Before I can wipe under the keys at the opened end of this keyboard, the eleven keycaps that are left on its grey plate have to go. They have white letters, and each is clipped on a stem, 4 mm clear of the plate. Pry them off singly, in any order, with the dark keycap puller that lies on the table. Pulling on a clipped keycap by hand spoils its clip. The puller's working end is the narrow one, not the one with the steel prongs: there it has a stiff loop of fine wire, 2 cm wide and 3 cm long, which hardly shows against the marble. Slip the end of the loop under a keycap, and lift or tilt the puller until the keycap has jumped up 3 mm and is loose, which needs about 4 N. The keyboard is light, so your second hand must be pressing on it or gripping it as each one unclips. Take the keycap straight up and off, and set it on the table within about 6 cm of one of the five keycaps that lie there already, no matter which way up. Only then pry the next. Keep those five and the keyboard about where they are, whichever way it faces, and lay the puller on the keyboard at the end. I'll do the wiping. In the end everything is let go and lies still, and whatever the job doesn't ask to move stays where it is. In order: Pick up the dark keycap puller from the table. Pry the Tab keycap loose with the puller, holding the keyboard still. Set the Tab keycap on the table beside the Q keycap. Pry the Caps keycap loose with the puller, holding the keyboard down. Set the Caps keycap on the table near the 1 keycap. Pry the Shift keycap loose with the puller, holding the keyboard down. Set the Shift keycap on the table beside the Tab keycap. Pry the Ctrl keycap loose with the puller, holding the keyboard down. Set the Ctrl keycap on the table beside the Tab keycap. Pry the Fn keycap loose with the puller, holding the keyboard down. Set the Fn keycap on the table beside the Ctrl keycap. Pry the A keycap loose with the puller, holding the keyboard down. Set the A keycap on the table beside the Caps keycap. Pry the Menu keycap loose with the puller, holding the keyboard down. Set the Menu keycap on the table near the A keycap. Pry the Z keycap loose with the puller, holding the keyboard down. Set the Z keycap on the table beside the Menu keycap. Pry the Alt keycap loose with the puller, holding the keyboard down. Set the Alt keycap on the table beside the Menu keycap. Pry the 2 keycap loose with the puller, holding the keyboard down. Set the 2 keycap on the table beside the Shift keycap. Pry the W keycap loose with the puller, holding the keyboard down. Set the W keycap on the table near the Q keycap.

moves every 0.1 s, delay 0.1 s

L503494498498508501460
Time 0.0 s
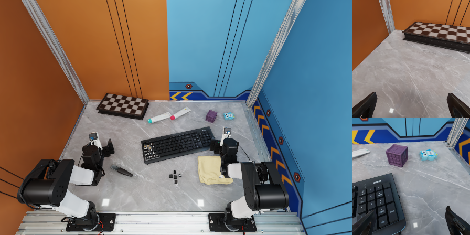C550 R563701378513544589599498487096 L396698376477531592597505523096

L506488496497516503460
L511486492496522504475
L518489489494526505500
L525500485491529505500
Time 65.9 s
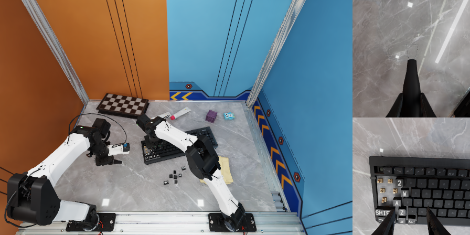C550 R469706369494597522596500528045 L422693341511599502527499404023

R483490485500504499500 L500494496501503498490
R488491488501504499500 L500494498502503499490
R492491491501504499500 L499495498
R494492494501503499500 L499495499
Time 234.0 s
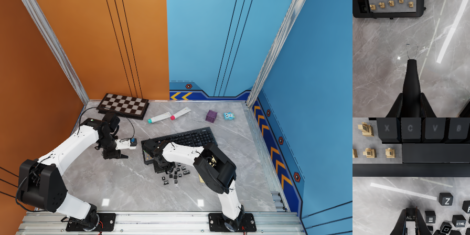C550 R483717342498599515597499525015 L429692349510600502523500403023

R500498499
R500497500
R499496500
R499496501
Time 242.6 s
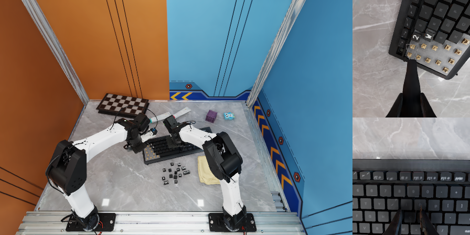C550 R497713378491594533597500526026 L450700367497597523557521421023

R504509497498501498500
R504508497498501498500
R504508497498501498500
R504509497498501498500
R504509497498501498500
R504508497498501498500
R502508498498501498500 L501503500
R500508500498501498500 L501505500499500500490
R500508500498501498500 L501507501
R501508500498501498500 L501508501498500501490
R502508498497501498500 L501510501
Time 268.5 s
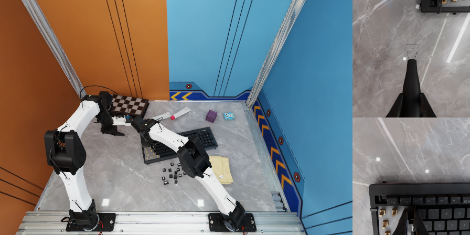C550 R465712379496594533597495523010 L418691382510599504524501403023

R499498501500500500495
R499499501500500500495
R501503499500500500495
R501503499500500500507
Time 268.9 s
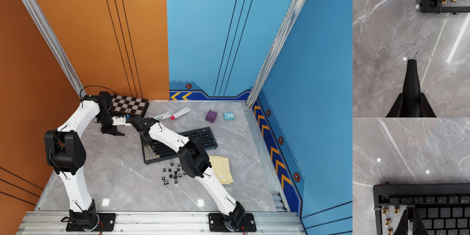C550 R464710379496594534597496523009 L418691382510599504524501403023

R501500499
R500495500
R500492500501500501500
R500486500502500502500
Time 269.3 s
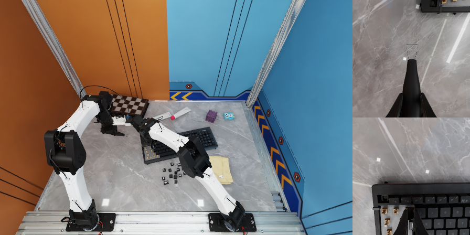C550 R464711379496594533597496523009 L418691382510599504524501403023

R499480501503500503500
R499473501504500504500
R499466501504500505500
R499468501504500505500
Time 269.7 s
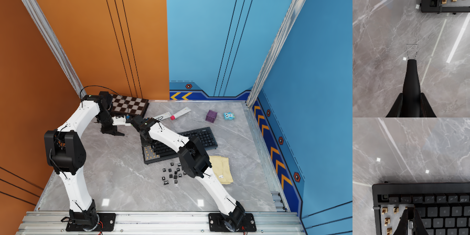C550 R464709379495594534597496523009 L418691382510599504524501403023

R500474500503500504500
R500481500502500503500
R500486500
R501487500
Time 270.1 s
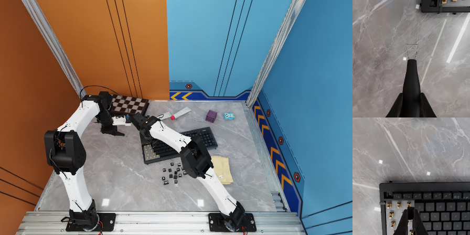C550 R464705379494593535597498523009 L418691382510599504524501403023

R500487500
R500487500
R500490500
R501495500
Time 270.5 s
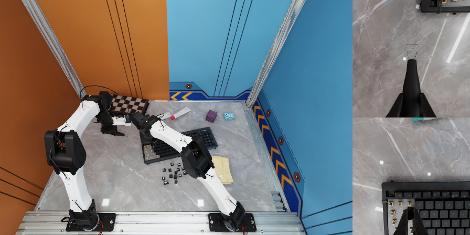C550 R464702379492593537597499523009 L418691382510599504524501403023

R501502500
R501506499
R501506499
R501506499
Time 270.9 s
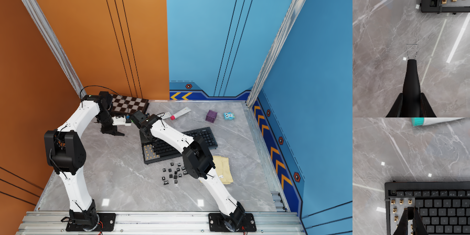C550 R464701379491592537597500523009 L418691382510599504524501403023

R500504500
R500504500
R500503501
R500503501
R500503501
R499503500
R510500490
R520498479
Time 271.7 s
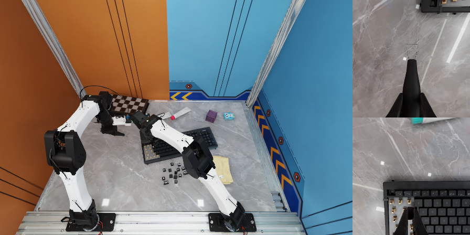C550 R465702379492593536597499523009 L418691382510599504524501403023

R522493477
R518479480504499503500
R514474482506499506500
R519480477505499505500
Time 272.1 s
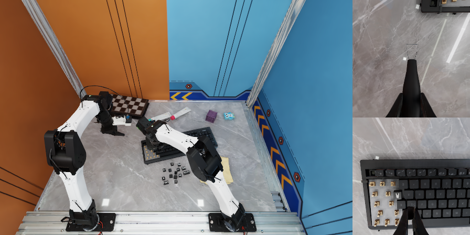C550 R475704369496594533597496523009 L418691382510599504524501403023

R522486474504499503500
R522489474504499503500
R521490475503500503500
R521490475503500503500
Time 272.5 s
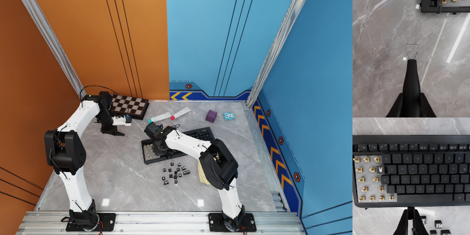C550 R486703359496595532597496523009 L418691382510599504524501403023

R521491474504499503500
R521493473503499503500
R521494471503499503500
R521495472503499503500
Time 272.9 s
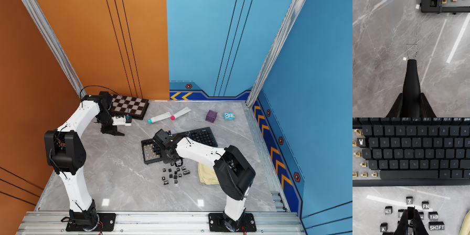C550 R496703350496594533597496524009 L418691382510599504524501403023

R521497472503500503500
R522499472502500502500
R522501472502500502500
R522503472
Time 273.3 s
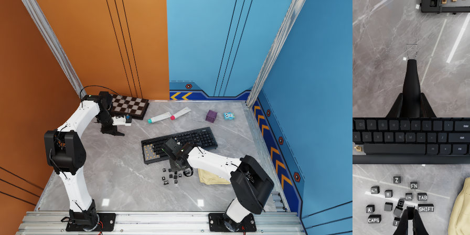C550 R505704340495594533597496524009 L418691382510599504524501403023

R519507476502500502500
R514509482503500502500
R509510487503501502500
R503506493503501502500
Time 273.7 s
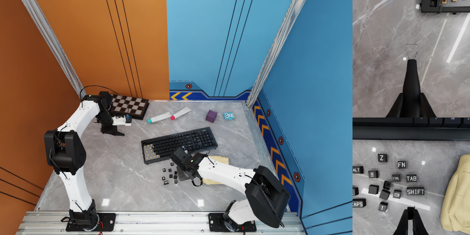C550 R513708332495595532597496525009 L418691382510599504524501403023

R498505499503501502500
R495505502503501502500
R496506502503500502500
R497508501
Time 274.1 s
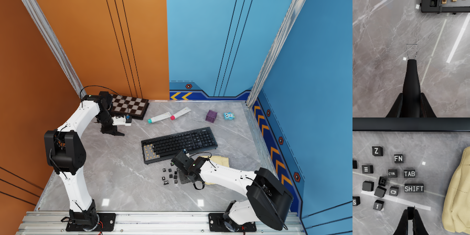C550 R513710331494594533597497524009 L418691382510599504524501403023

R497508501
R496508502
R496508502
R497510501
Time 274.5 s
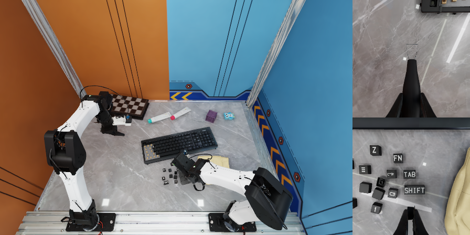C550 R513712331493594534597498524009 L418691382510599504524501403023

R498508501
R498506501
R497503501
R497502501
